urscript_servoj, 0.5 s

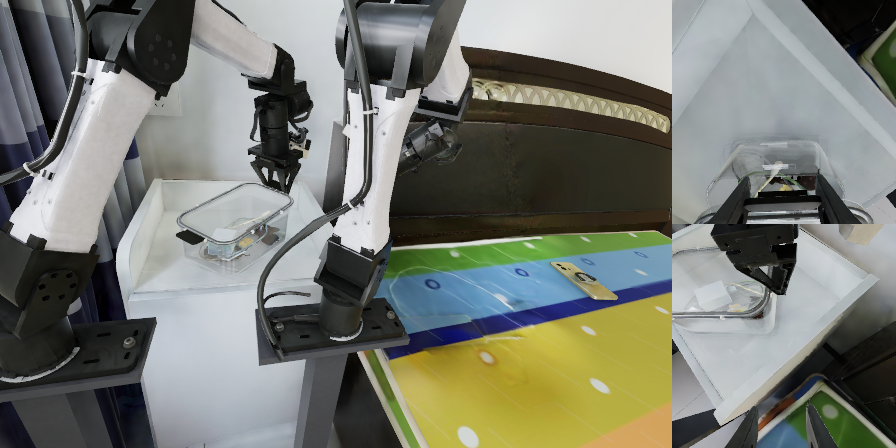R joints -49 85 61 -76 -45 -103, 229 -261 239, 47 56 -68, 77 -64 0, 31. L joints -42 123 107 -66 1 3, 338 -122 186, 12 -12 -99, -71 -71 0, 45. Camera -320 -37 440, 84 -30 -45, -27 -95 14
servoj([-0.8605, 1.4871, 1.0717, -1.3344, -0.7934, -1.7981]) # right
rq_move(169) # right
servoj([-0.7257, 2.1390, 1.8718, -1.1435, 0.0247, 0.0609]) # left
rq_move(130) # left

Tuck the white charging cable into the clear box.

rq_move(166) # right
servoj([-0.7242, 2.1932, 1.8812, -1.1329, 0.0229, 0.0623]) # left
rq_move(180) # left
